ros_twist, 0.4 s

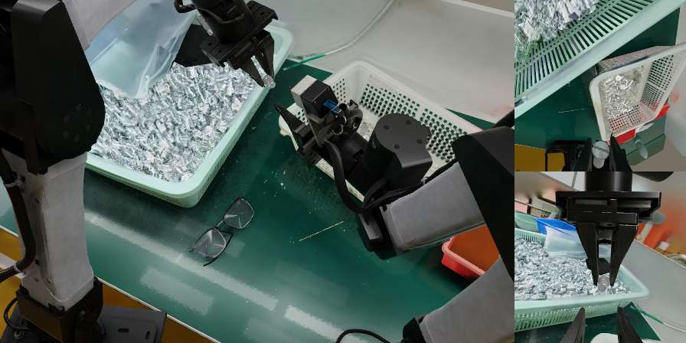R 323 -29 186, 69 72 7, 66 -67 35, 27. L 365 13 195, 4 -43 -90, 65 -67 35, 14. Camera -105 -29 611, 57 6 -82, 10 -99 0

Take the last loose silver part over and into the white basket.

right_twist: {linear: {x: 0.021, y: 0.024, z: 0.004}, angular: {x: 0.00, y: 0.00, z: 0.00}}
right_gripper: {position: 0.027}
left_twist: {linear: {x: 0.000, y: 0.001, z: -0.001}, angular: {x: 0.01, y: 0.00, z: 0.00}}
left_gripper: {position: 0.010}
